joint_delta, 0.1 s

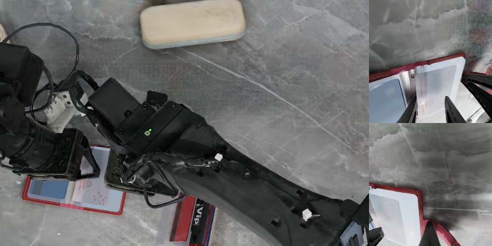R joints 45 134 108 -51 -8 58, 339 66 15, 4 25 -97, -20 -95 -25, 0. L joints -13 120 84 -54 28 -1, 355 142 27, -12 -45 -88, -19 -86 47, 36. Camera 156 1 752, 34 -2 -94, -6 -100 0

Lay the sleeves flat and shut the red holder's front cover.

R500500500500500500501 L497501504498500506501
